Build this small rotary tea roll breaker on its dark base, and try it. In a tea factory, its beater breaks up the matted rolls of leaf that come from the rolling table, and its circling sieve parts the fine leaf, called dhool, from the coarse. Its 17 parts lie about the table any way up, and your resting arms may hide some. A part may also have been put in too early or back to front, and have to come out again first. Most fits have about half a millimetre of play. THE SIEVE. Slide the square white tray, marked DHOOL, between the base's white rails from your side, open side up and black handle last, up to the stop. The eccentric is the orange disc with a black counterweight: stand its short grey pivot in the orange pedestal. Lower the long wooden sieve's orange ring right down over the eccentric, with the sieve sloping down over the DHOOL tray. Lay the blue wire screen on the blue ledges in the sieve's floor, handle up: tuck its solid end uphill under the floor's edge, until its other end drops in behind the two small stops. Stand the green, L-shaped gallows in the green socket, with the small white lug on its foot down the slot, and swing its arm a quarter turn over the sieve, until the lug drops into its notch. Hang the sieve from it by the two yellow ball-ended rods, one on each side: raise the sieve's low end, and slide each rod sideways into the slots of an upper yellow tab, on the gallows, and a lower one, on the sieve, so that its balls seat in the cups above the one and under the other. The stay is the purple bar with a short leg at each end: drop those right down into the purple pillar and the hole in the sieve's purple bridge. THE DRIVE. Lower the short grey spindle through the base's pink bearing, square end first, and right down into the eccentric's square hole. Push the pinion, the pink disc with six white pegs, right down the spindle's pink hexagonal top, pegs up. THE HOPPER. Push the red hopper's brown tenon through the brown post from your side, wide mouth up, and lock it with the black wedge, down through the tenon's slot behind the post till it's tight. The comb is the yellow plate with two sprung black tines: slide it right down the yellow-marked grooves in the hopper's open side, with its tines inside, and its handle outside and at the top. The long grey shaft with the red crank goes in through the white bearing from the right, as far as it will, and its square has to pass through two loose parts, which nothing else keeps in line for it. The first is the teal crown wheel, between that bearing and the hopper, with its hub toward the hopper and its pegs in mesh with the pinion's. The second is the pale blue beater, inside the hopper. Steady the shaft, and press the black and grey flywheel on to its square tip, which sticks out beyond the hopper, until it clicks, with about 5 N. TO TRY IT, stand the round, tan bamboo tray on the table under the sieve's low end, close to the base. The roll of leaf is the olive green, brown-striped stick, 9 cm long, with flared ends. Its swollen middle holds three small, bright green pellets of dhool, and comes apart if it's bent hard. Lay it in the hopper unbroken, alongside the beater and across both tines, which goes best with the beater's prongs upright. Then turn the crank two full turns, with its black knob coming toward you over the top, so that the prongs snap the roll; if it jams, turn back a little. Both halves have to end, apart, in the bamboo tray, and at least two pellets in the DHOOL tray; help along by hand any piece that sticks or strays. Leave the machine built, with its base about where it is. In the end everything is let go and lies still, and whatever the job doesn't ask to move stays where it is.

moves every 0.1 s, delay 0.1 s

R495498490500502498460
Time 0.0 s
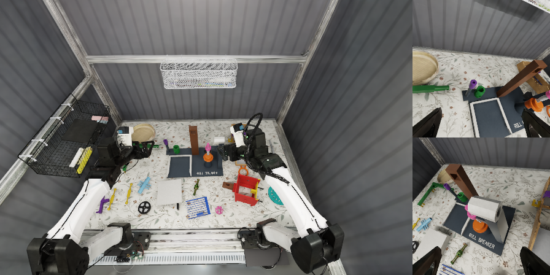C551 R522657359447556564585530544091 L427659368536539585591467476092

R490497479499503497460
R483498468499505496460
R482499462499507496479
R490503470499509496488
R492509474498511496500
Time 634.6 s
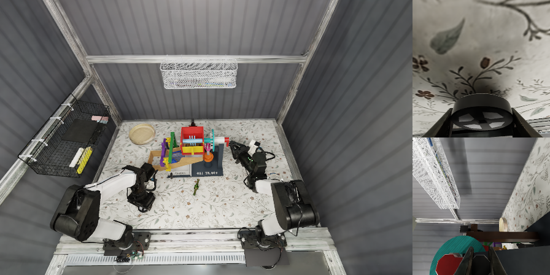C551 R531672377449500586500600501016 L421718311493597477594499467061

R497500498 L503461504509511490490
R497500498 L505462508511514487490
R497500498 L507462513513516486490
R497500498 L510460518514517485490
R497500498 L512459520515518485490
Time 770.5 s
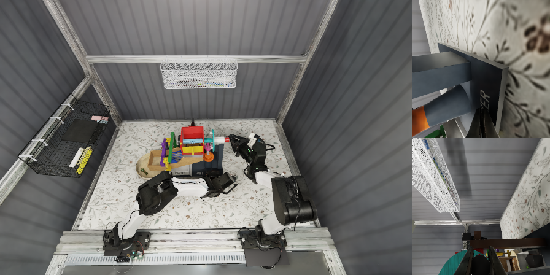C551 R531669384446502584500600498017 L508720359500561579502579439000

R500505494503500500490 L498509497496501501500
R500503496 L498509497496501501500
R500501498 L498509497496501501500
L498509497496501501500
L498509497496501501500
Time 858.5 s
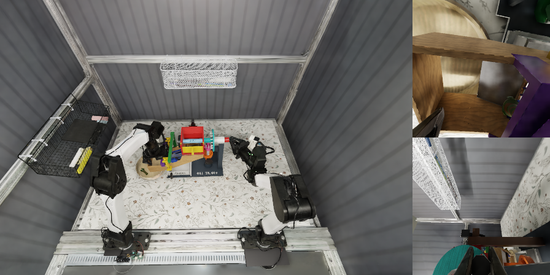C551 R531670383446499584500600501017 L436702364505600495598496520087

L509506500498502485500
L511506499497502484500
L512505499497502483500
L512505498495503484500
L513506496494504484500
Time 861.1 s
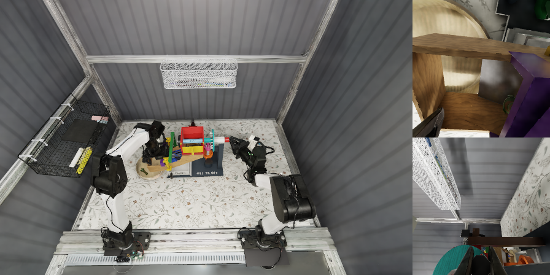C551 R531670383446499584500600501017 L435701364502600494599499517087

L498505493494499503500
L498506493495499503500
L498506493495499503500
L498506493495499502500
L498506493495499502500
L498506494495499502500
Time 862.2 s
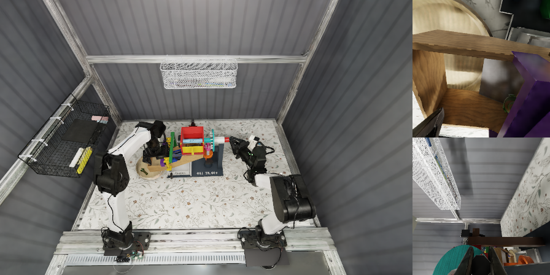C551 R531670383446499584500600501017 L435701364500600491598502519087

L499504494497500501500
L499504494497501501500
L499504494497501501500
L499504494497501501500
L499504494497501501500
L499504494497501501500
L499504496498501499500
L500504498499501496500
L501504499500501494500
L502503501501501492500
L502503503502502490500
L503502505503502488500
L502501507504503490500
L502500509505504492500
L502499511506504495500
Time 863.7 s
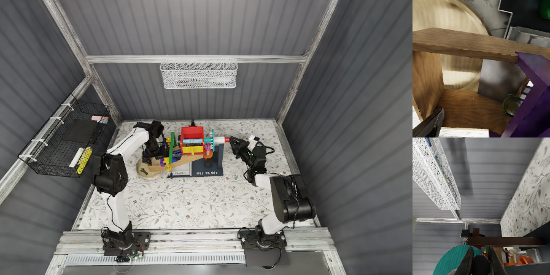C551 R531670383446499584500600501017 L436701364505599491598496520087

L501498512507504496500
L501498514508504496500
L501497516508505496500
L500497517509505497500
L500496519510505497500
L500495521511505498500
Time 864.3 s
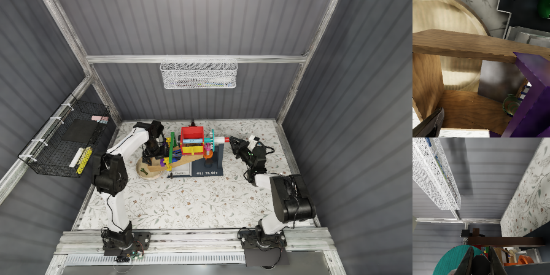C551 R531670383446499584500600501017 L435701364505599491598496519087

L499495522511505498500
L499495522511505498500
L499495522511504498500
L500495522511504498500
L500495522511503498500
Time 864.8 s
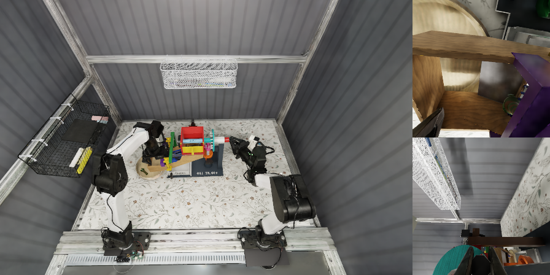C551 R531670383446499584500600501017 L435701364505599491598496517087

L499495522511503498500
L500495522511503498500
L500495522511503498500
L500495522511503498500
L500495522511503498500
L500495522511503498500
L500495522511503498500
L500495522511503498500
L500495522511503498500
L500495522511503498500
L500495522511503498500
L500500500500500500500
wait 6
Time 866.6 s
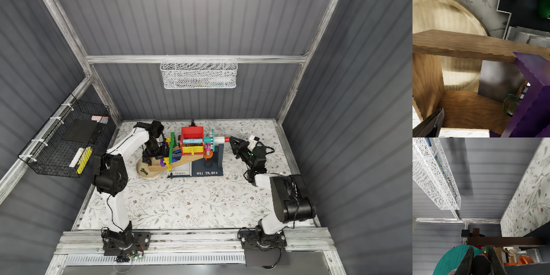C551 R531670383446499584500600501017 L435701364505599491598497519087

hold
hold
hold
L500500500500501500500
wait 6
L501501501500501497500
L502502501501502495500
L503502501501502493500
L504503501502502491500
L505503501502502489500
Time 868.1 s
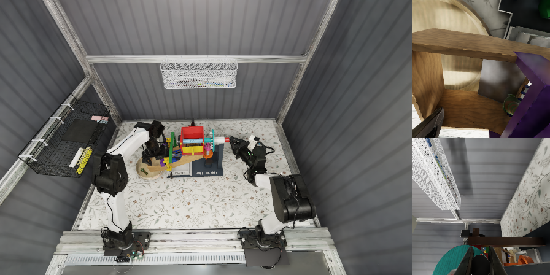C551 R531670383446499584500600501017 L436701364505599491598497520087

L506503502502503487500
L506503502503504487500
L507503503503504487500
L508503503504504487500
L509503503504505487500
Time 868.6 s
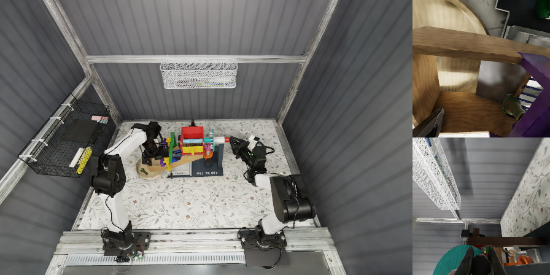C551 R531670383446499584500600501017 L436702364513599491597489521087

L509501503505505487500
L509499504505505487500
L508496504505504488500
L508493504506504490500
L507491504506503491500
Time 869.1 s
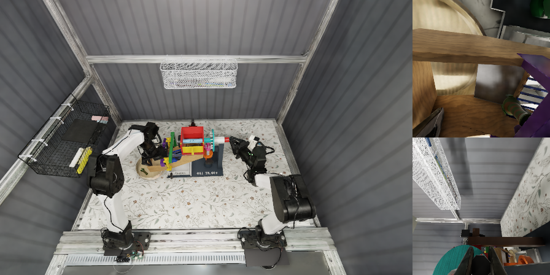C551 R531670383446499584500600501017 L436703364519598492597483519087

L506488504507503491500
L506486504506503491500
L505483504506503492500
L505483504506503492500
L505483504506503492500
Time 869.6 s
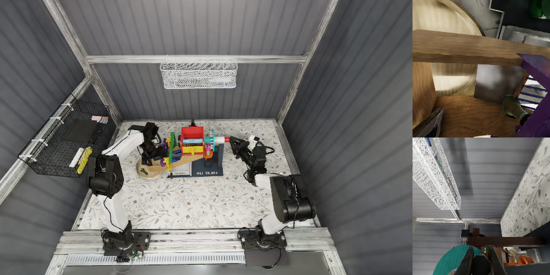C551 R531670383446499584500600501017 L436703364519598493597483519087

L505483504506503492500
L505483504506503492500
L505483504506503492500
L505483504506503492500
L505483504506503492500
L505483504506503492500
L505483504506503492500
L505483504506503492500
L505483504506503492500
L505483504506503492500
L505483504506503492500
L504487503504502494500
L503491502503501495500
L502494501502501497500
L501497501501501498500
L501498501501501499500
L502498500
L503499500
L505498501500501497500
L507498501501501496500
L509497501501501496500
L511497501501502495500
L511497501501502495500
L511497501501502494500
L511497501501502494500
L511497501501502494500
L510497501501502494500
L510498501501502494500
L510498501501502494500
L510498501501502494500
L510498501501502495500
L510498501501501495500
L509498501501501495500
L508498501501501495500
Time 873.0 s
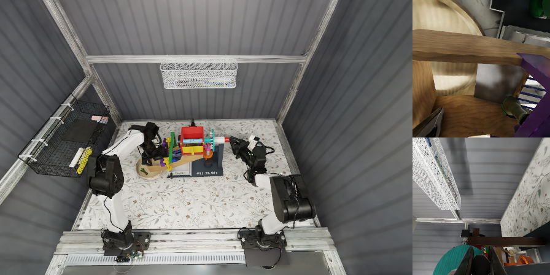C551 R531670383446499584500600501017 L436703364519598493597483519087

L507498501501501496500
L506498502501500497500
L506498502501500497500
L505498502501499497500
L504499502
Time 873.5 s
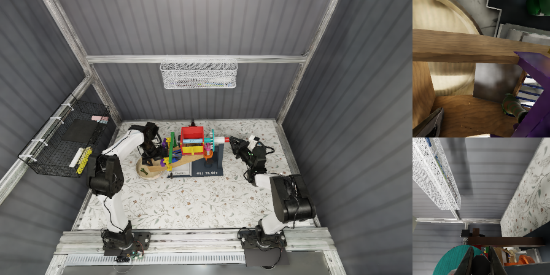C551 R531670383446499584500600501017 L436703363520598492597482518087

L504499502
L504499502
L503499502
L503499502
L503498502
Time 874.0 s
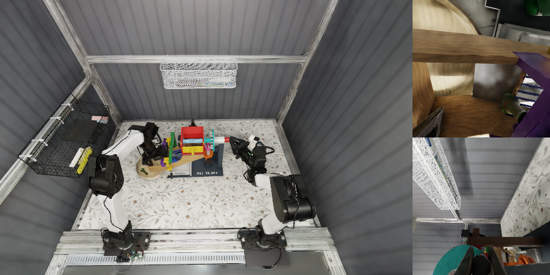C551 R531670383446499584500600501017 L437703364521597493596480518087

L502498502
L501499502
L501499502
L501499502
L500499501
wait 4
L500497502501501502500
L501495503502502503500
L500492504502502503500
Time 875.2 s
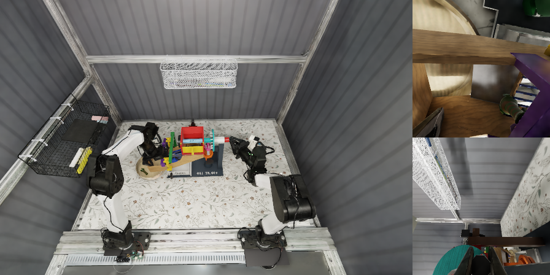C551 R531670383446499584500600501017 L437703364522597493596480519087

L499490504503502504500
L497488505503502504500
L494487506504502504500
L493485506505502503500
L492484508506502503500
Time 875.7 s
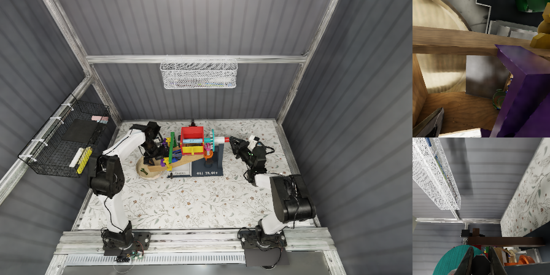C551 R531670383446499584500600501017 L439701363521597492596480517087

L492482508506502503500
L491479509507502503500
L491481509507502503500
L492484510508502503500
L492486511508502503500
